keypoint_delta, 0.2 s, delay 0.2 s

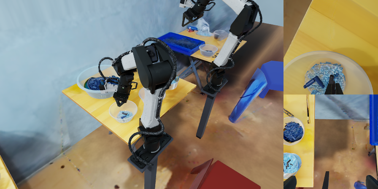R 278 348 1137, -37 87 33, 66 0 76, 94. L -112 603 682, -27 96 3, 19 2 98, 5. Camera 676, 0 62 78, 100 0 0

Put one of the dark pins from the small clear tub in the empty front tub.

R500500500 L505494504499501494501501504
